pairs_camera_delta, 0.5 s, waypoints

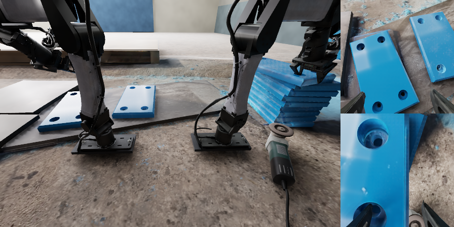R 553 -145 566, 46 65 61, 34 50 -79, 68. L -447 -183 600, 10 24 96, 99 8 -12, 91. Camera 419, 1 -84 -54

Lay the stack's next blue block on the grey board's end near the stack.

R: position x=-43 y=-51 z=-14 rotation rx=+13.8 ry=+7.3 rz=+0.4 grip=+1 | L: position x=+0 y=+0 z=+0 rotation rx=+0.0 ry=-0.1 rz=+0.1 grip=+1
